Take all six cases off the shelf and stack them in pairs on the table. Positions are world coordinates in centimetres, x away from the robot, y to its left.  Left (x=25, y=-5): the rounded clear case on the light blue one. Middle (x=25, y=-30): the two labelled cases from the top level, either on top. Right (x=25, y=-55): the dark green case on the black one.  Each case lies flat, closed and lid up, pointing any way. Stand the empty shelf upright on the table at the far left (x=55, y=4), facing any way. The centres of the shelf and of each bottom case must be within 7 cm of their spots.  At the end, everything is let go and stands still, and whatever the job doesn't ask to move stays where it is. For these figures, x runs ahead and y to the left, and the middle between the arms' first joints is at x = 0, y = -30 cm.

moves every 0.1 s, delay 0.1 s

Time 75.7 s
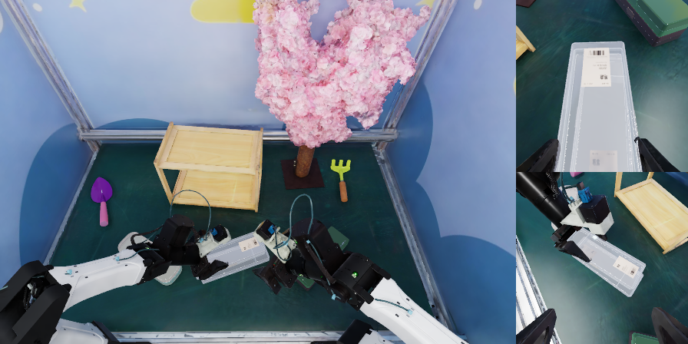C551 R506673323438566541556501583091 L477707339570566527538498408070

L513493502506505494490
L513492502506505494490
L512492502506505494490
L510494501505504495490
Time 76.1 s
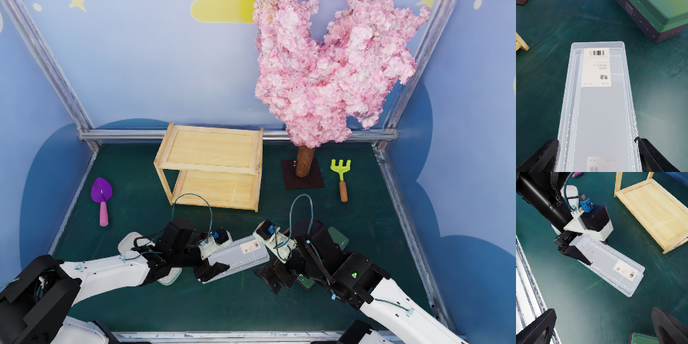C551 R506673323438566541556501583091 L478710339571565527537499407070

L509495500504504495490
L508497499503504496490
L507499498502503497490
L506498498501503498490
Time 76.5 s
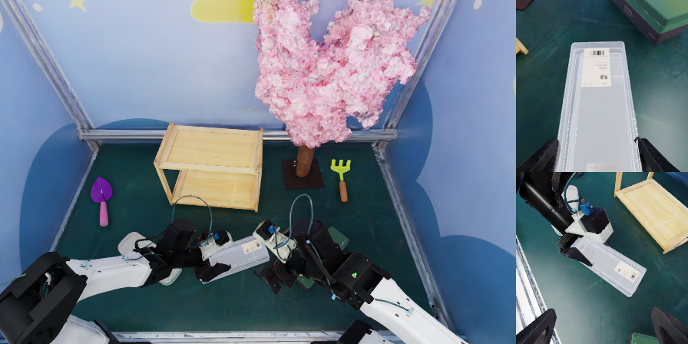C551 R506673323438566541556501583091 L479711339573563528536500407070

L505498497501503498490
L504498497500503499490
L504498497500503499490
L505498497500503499490
L505498497500503499490
L504498497
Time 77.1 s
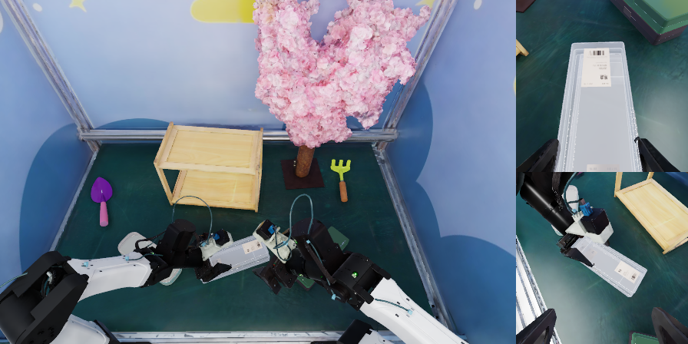C551 R506673323438566541556501583091 L479711339573562528535500406070

L504498498
L503498498
L503498499
L502498500
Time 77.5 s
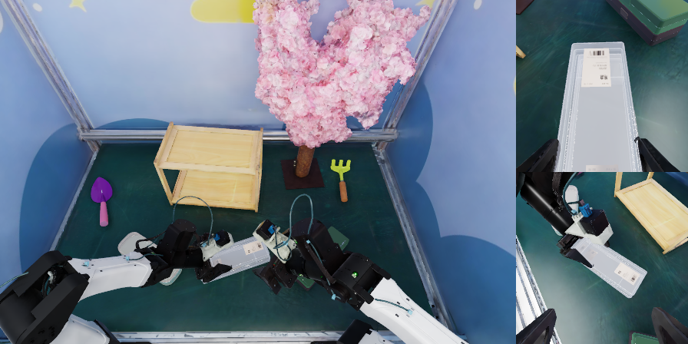C551 R506673323438566541556501583091 L480711339574562527534500406070

L501498500
L500498501
L500498501
L500498501
L500498501
L500498501
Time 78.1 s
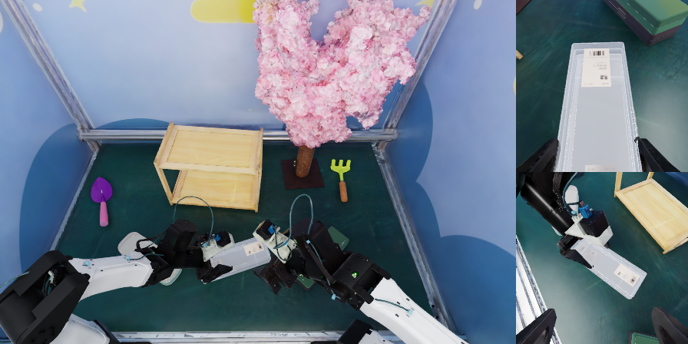C551 R506673323438566541556501583091 L480711338574562526533500405070

L500498501
L500498501
L500498501
L500498501501499499522
L500498501501499499522
L497494500500499501520
L495490499499498503500
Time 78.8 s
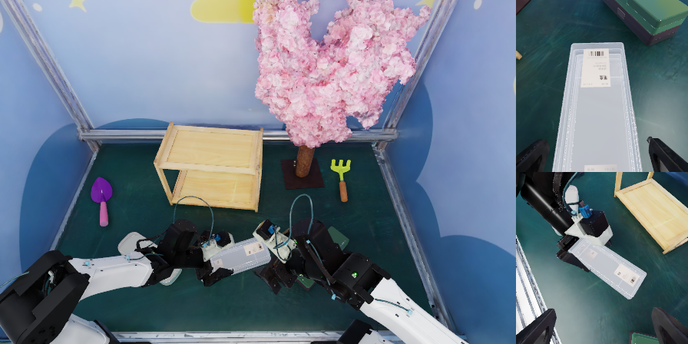C551 R506673323438566541556501583091 L480711338574562525533500405091

L493478504504496506500
L492468511510495508500
L490467519517492511500
L487473524521491514500
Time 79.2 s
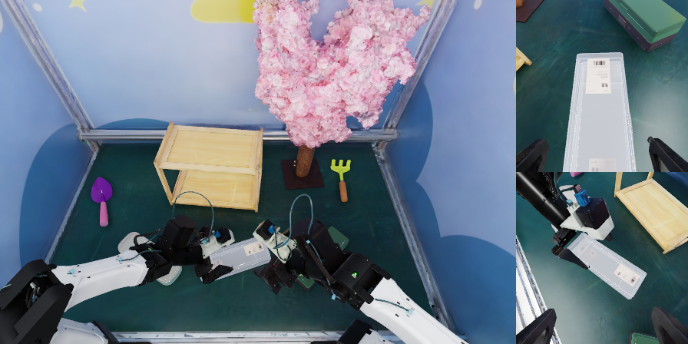C551 R506673323438566541556501583091 L480703339572563529534504406091

L484480527523490516500
L482482531525489517500
L481479534526489517500
L482476536527488517500
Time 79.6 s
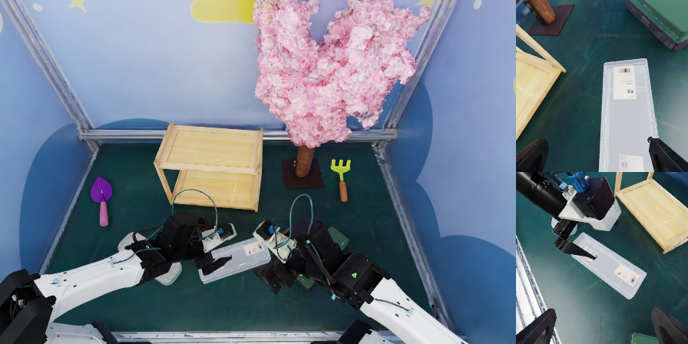C551 R506673323438566541556501583091 L478697345562564546538526411091

L482474536528488517500
L483473536529488517500
L482473536529488517500
L483471537529488516500
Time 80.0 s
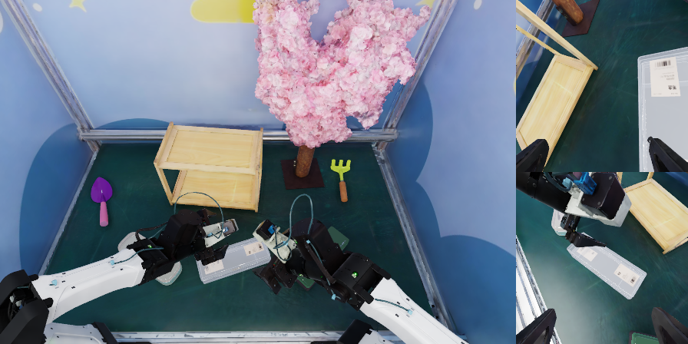C551 R506673323438566541556501583091 L475692353548560564538551423091

L484470537529487516500
L485470536528487517500
L485469534528487517500
L485467534528486517500
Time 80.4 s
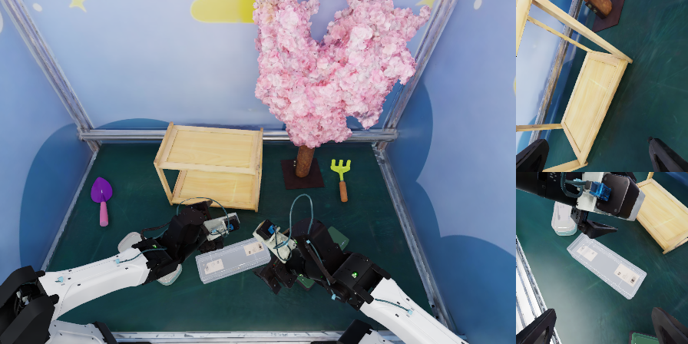C551 R506673323438566541556501583091 L472687361534550580533573440091

L484465532528486516500
L484463531528486516500
L484462529528485516500
L485461528528485516500
